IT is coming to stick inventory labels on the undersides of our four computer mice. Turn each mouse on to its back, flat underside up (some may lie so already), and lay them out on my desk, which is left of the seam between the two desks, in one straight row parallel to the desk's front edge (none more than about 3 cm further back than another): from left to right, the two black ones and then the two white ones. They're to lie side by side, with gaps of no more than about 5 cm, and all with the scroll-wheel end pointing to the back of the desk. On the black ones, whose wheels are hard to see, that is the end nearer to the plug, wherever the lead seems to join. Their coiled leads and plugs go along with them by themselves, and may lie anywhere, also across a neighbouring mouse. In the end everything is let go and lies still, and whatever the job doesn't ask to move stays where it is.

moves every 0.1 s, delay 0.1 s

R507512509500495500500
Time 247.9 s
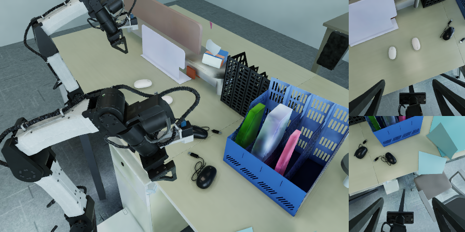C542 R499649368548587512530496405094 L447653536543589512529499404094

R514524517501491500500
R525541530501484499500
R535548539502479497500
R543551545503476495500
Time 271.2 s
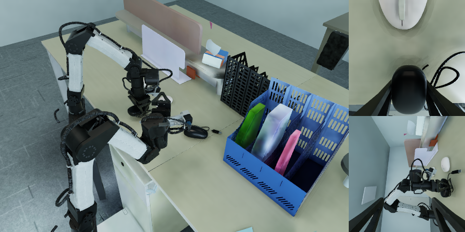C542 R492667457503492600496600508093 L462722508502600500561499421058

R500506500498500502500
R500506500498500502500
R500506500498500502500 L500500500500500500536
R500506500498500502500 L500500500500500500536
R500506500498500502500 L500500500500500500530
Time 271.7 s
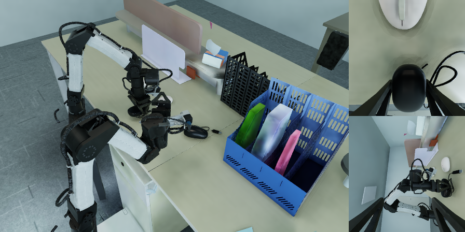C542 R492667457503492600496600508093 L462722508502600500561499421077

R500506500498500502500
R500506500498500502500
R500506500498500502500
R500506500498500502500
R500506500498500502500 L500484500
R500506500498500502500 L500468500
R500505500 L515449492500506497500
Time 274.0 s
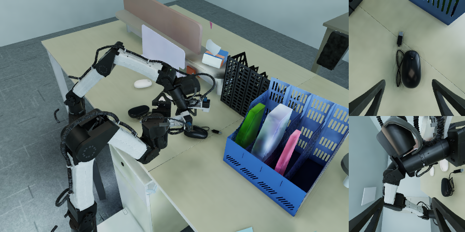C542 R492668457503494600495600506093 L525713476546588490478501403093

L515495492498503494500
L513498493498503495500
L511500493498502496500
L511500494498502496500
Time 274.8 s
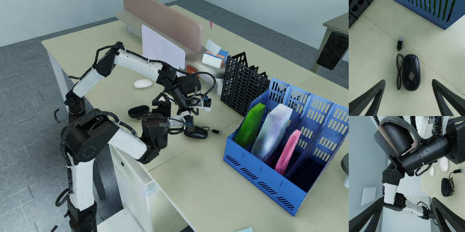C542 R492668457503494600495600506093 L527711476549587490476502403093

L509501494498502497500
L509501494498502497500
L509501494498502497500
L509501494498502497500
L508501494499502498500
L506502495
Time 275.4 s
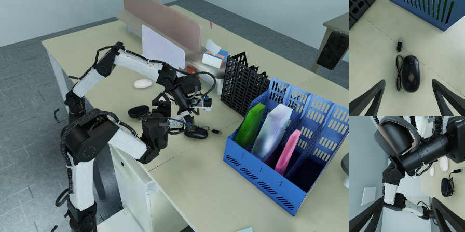C542 R492668457503494600495600506093 L528711475550586489476502403093

L503500497
L502499498
L502499498
L502499498
L502499498
L502499498
hold
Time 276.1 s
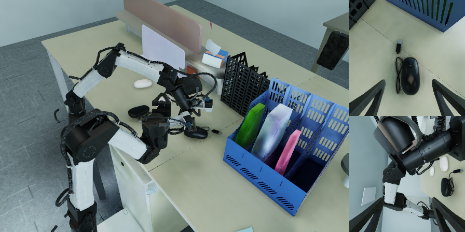C542 R492668457503494600495600506093 L529712475550586488475502403093

hold
hold
hold
hold
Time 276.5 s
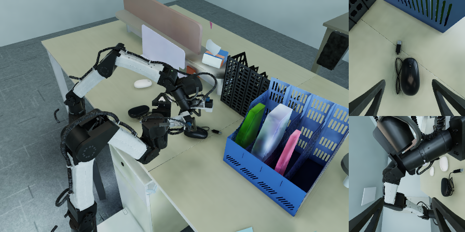C542 R492668457503494600495600506093 L529712474550586488475501403093

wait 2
L503512498
L506525496
L508534494
L508538494
L506530495
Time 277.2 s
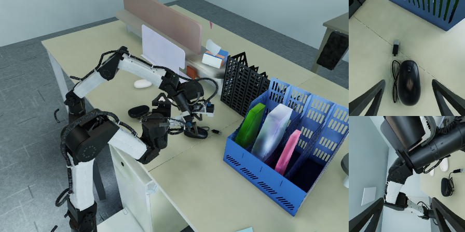C542 R492668457503494600495600506093 L531719473550586488474501404093

L506521497
L506512498
L505509499
L503506500
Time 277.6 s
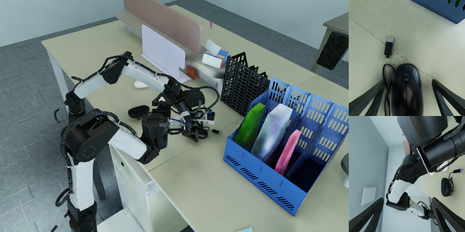C542 R492668457503494600495600506093 L532726471550586487473501404093

L502502501
hold
hold
hold
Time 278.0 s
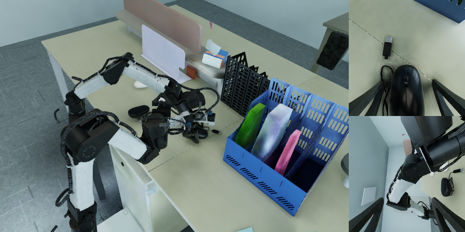C542 R492668457503494600495600506093 L533727471550586487473501404093

L501500501499498499460
L501500501499498499460
L500501502500499500460
L498501502500499501460
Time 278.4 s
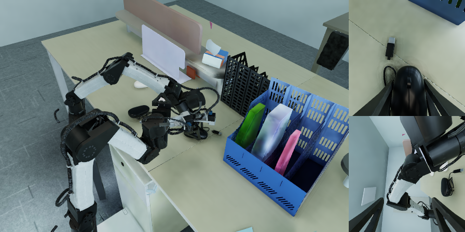C542 R492668457503494600495600506093 L533727471551585487473502404057

L498501502500499501460
L498501502500499501460
L494484503498497500490
L490468505496496500490
L490457509484490499490
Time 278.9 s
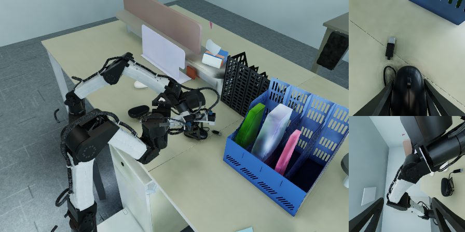C542 R492668457503494600495600506093 L533727471551585487473501404057

L491447513472484498490
R500512512499504503500 L495441515462479495490
R500524524498508507500 L505438520457476492490
R503538539498513511500 L506441519454476492490
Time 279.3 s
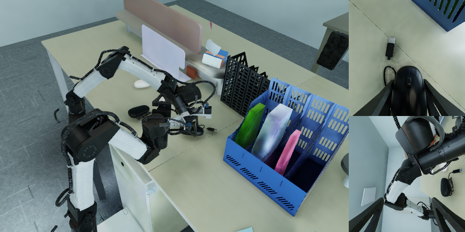C542 R492671458504495600493600505093 L528722473550583476487480403057

R505543548498518512500 L504444515452479493490
R512530542501520510500 L497443512450482494490
R519510536505520505500 L492439512449485494490
R522487521508517500500 L485432514448488495490
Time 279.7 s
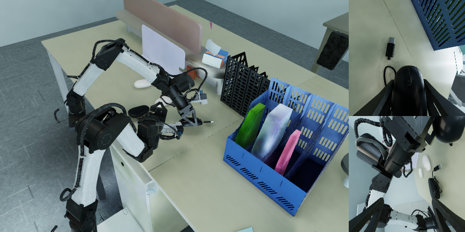C542 R487692472513509599478597494093 L526717480558569458510442419057

R521477511510513498500 L479427516448491495490
R517473504510509497500 L468425515449495496490
R513473504509506497500 L459426514450499497490
R511474505509504497500 L458432510458503498490
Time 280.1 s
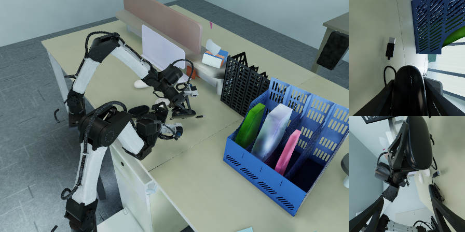C542 R489694475522510597476597496093 L518708486564547439524413458057

R509475505508503497500 L460438507465506497490
R508475505508503497500 L473448503477506495490
R508475505508503497500 L482458500486505494490
R508475505508503497500 L490466499493504493490
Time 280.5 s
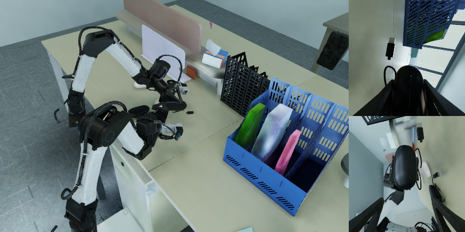C542 R490694475523510597476597496093 L509698489563527427527404488057

R508475505508503497500 L491472501496502494490
R508475505508503497500 L492475502498501495490
R507477504508502497500 L492478503499501495490
R505483502506501497500 L492478503499501495490
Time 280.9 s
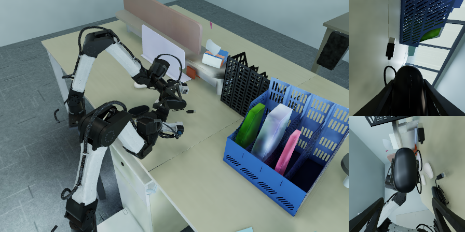C542 R491691476524507597476597499093 L509696488562524425526404491057

R503488501504501498500 L492478503499501495490
R502490502503501498500 L492478503499500495490
R502491502503501499500 L492478503499500495490
R502491501503501498500 L492478503499500495490
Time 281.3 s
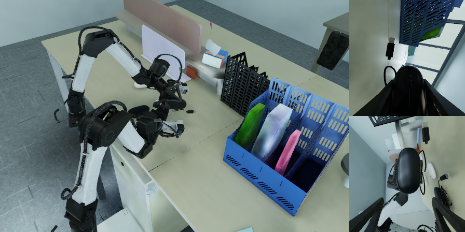C542 R491690476525505597477597501093 L509696488562523425526404491057

R502491501503500498500 L493478504499500494490
R502491501503500498500 L493478504500500494490
R502491501503500498500 L493478504500501494490
R501491502503500498500 L492479503500501495490
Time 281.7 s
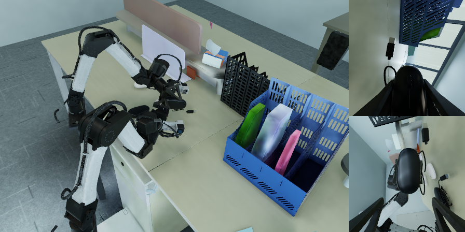C542 R491690476525505597477597501093 L509696488562523425526404492057

R501491502503500498500 L493479503500501495490
R501491502503500498500 L493479504500500495490
R501491502503500498500 L493479504500500495490
R500500500500500500500 L500500500500500500490
R500500500
hold
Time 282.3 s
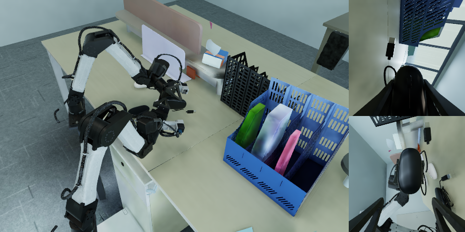C542 R492690476525504597478597502093 L509696488562523425526404492057

L500498502
L500496503
L500496502
R506504512 L500496502
R513506525 L500496502
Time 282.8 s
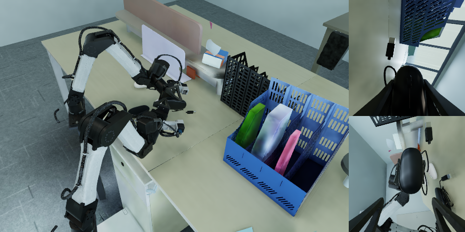C542 R492689476525504597478597502093 L509697488562523425526404492057

R516509530 L500496502
R514516527497501502500 L500496502
R508520519495500503500 L500496502
R505516515496500503500 L499496500
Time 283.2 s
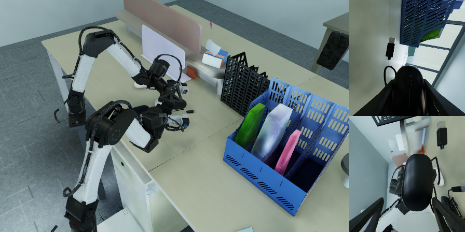C542 R497688484526500597480598505093 L509697488563523426526404492057

R503513509496500503500 L499496500
R501514505496500503500 L499496500
R500514503496500503500 L499496500
R499514502496500503500 L499496500
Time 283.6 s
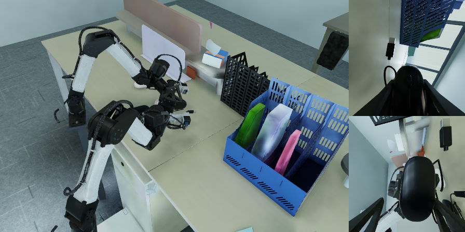C542 R498689487525500597480598505093 L509697488563523426526404492057

R499513502496500503500 L499497499
R499513502496500503500 L499497499
R499513502496500503500 L499497499
R499513502496500503500 L499497500
R499513502496500502500 L499497500
R499511502497500502500 L499497500
R500510502497500502500 L499497499
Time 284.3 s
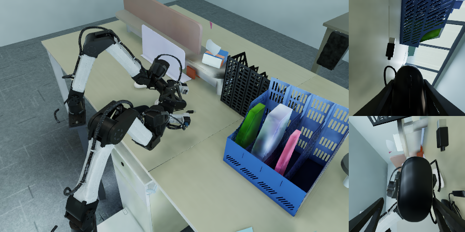C542 R498690487525502597479598504093 L509697488562523425526404492057

R500509502497500502500 L499497499
R500509502 L499497499
R499508501 L499497500
R499508501 L499497500
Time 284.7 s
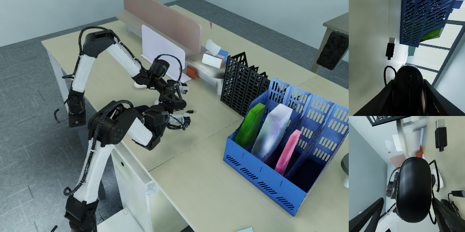C542 R498690487525502597479598503093 L509697488562523425526404492057

R499508501 L500497500
R499508501 L500497500
R499508501 L500497500
R499507501 L500497500
R500506501 L500497499
R500504500 L500497499
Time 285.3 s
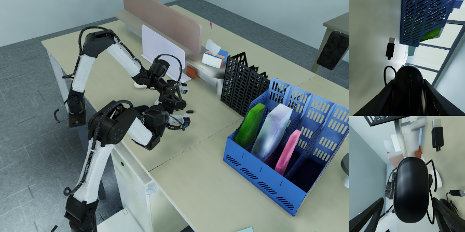C542 R498691487525504597478597502093 L509697488562523425526404492057

L500497500
L500498501
L500497500
R501499500501500500460 L500497500
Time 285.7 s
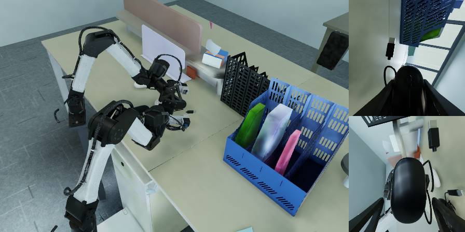C542 R498692487525505597477597501093 L509697488562523425526404492057

R501499500501500500460 L500498500
R501499500501500500460 L500497500
R501498500501500499460 L500498500
R501498500501500499460 L500498500
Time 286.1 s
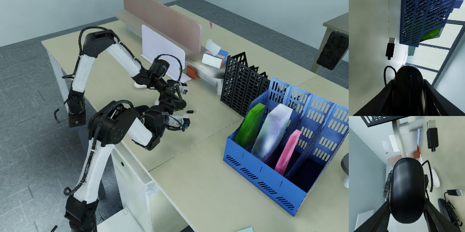C542 R498693487525505597477597501060 L509696488562523425526404492057

R501498500501500499460 L500498500
L500498500
L500498501
L500498501
L500498500
R500498500 L500498499
L500498500
L500498500
L500498500
L500498500
L500498500
R500498500 L500498500
L500498500
L500498500
L500498500500500500538
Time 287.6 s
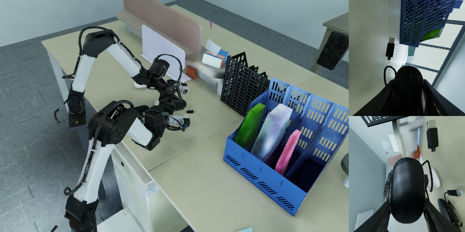C542 R498693487525505597477597501060 L509696488562523425526404492057

L500498500500500500538
R500498500 L500498500500500500532
R500494500
R500492500
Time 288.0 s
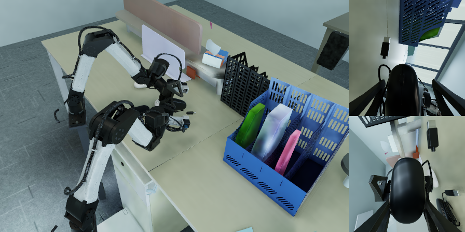C542 R498694487525506597476597500060 L509695488562523425525404492093

R500493500 L500502500
R500493500 L500502501
R500493500 L491499513
R500493500 L482496526501498500500
R495495499494497496490 L475494548510493499500
R489497499487494492490 L471498566519487498500
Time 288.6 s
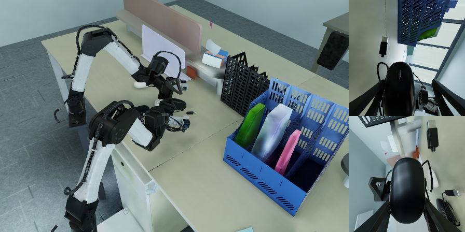C542 R498694487525506597477597500060 L507692492563522426524403491093

R481500499477490488490 L471505573529485499500
R474497498471487485490 L471517574536484502500
R468496498467483483490 L470531571541486508500
R466500498464482483490 L470536571543487512500
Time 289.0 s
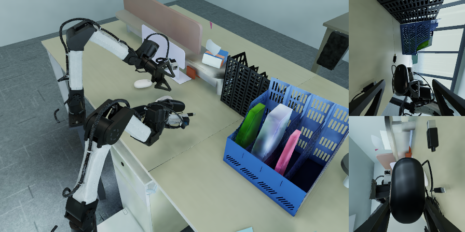C542 R495695487522523595488597480060 L500685515576533444519406471093

R464509495461481484490 L467534572545491515500
R464517490459482485490 L462532571546495518500
R463520485456482484490 L456533570546500522500
R465519481455483483490 L450535568544504526500
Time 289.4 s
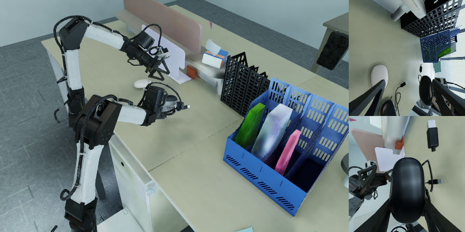C542 R486694491513548587511586450060 L492690536577558472532428439093

R466517478454483482490 L444539564541508531500
R467520475453484482490 L440542561538512534500
R469532471450485482490 L439548555533515537500
R470546466446486483490 L438555551528517540500
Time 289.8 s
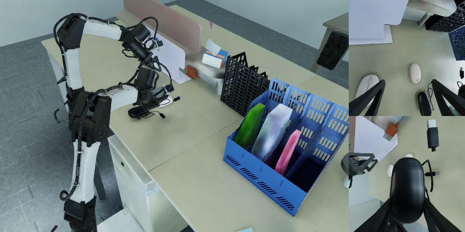C542 R476690494515570570537561430060 L480693556562578498540466415093

R471557462443486483490 L445559539520516537500
R474557459443486483490 L453556529514515533500
R483559459452489486490 L466542516508511524500
R492561458461493489490 L477530509504507517500
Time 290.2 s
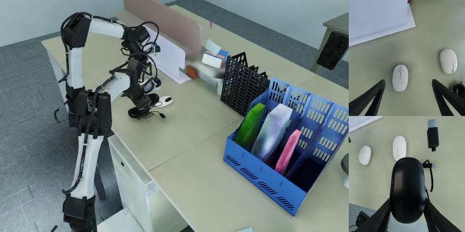C542 R466701496522589541557522421060 L468705567540591509533495406093

R500553459471497494490 L483521505502504512500
R507542467480499496490 L486519503500502510500
R507530473485500498490 L487519502499501509500
R506527476487501499490 L487519502498500509500
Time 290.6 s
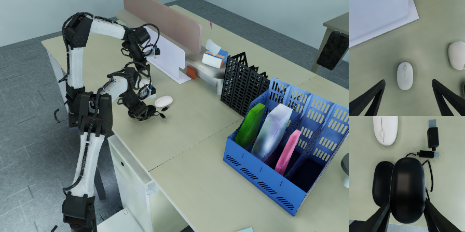C542 R464714492527593525562503422060 L466706569536593511529500404093

R505524478489501499490 L487519502498500509500
R505522478489502500490 L487519502498500509500
R505519479490502500490 L487519501498500508500
R504517480490502500490 L487519501498500508500
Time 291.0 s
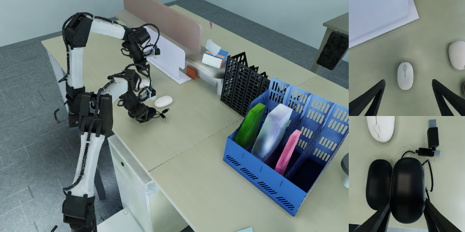C542 R464716492528593523563501422060 L466706569536593511529501404093

R504517480490502500490 L487519501498499508500
R504517480491502500490 L487519501498499508500
R504516480491502500490 L487519501498499508500
R504516480491502500490 L487519501498499508500
R504515479490502500490 L487519501498499508500
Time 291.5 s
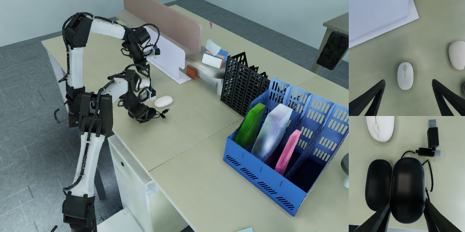C542 R464716492528593523563500422060 L466706569536593511529501404093

R504515479490502500490 L488518500497500508500
R504515479490502500490 L490516499497500507500
R504515479490502500490 L493510498498500505500
R504515479490502500490 L496504498
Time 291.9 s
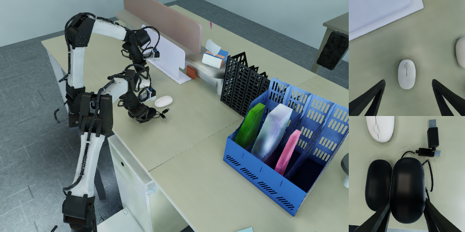C542 R464716492528593523563500422060 L463710569530595510529501404093

R503515480491501501490 L498503499
R502514481491501501490 L498502498
R500510485493501501490 L498502498
R499506489495500501490 L499502498
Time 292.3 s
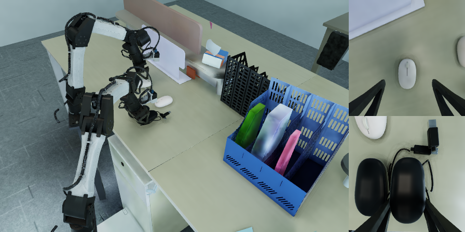C542 R466719489529594519562497421060 L463710570530595511530501405093

R498504490496500501490 L499502498
R498504490496500501490 L499502498
R498503491496500501490 L499502498
R499501492497500501490 L499502498
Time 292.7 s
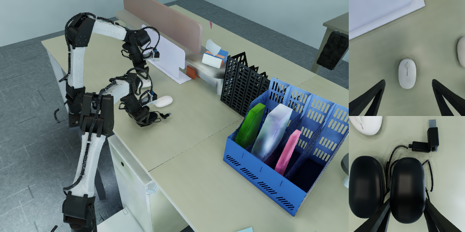C542 R466720489529594518562496421060 L463710570530595511530501405093

R499501492497500501490 L499502498
R498501492497500501490 L499502499
R499501492497500501490 L500502499
R499501492497500501490
R499501493497500501490
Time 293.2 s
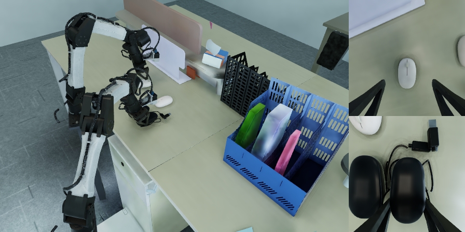C542 R466720488528594517562496421060 L463711569529595510530501405093

R499501493497500501490
R499501493497500501490
R499500493497500501490
R499500493497500501490
R499500494
R499500494
R499500494
R499500494
R499500494
R499500494
R499500495
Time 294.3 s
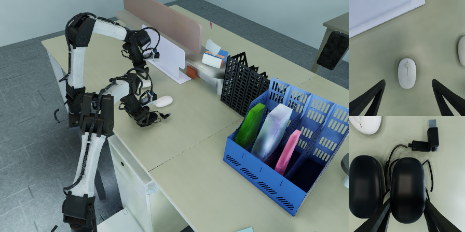C542 R466720488528594517562496421060 L463711570529595510530501404093

R499500496
R499500497
R499499498
hold
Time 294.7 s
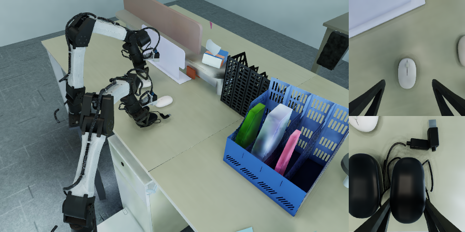C542 R465720487528595516562495421060 L463711570529595510530501404093

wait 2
R499499499500500500518
R500499499500500500518
R500499499500500500516
hold
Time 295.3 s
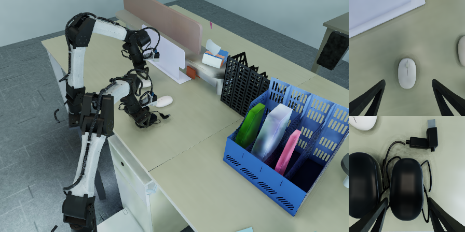C542 R465720487528595515562494421076 L463711570529595510530501404093

hold
hold
R498483499 L501513501
R496467498 L502526502
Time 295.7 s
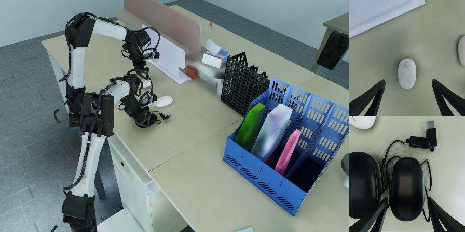C542 R465721487528595515562494421076 L463711570529595510530501404093

R495445488 L502536503
R496425482 L502541503
R501426464503500499500 L502534503
R507433451504500499500 L504526503502501497500
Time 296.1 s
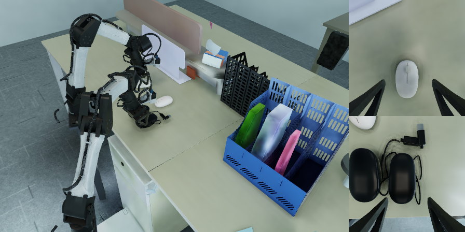C542 R465711482527595512562492422076 L463720570526596508529500404093

R510454448 L504518504502501497500
R511471458 L503516503502501497500
R505485481 L501512501
R499492495502498500500 L499510499
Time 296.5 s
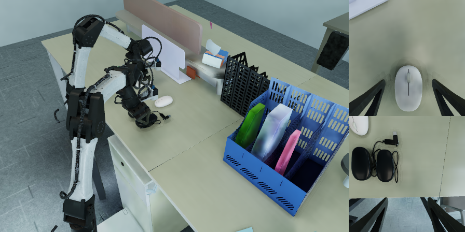C542 R469697466529595512560492420076 L464725571528596509529501404093

R496493504503498500500 L498508499
R497492506504498500500 L498507499
R497491506504498500500 L498507498
R497491506504499500500 L497507498
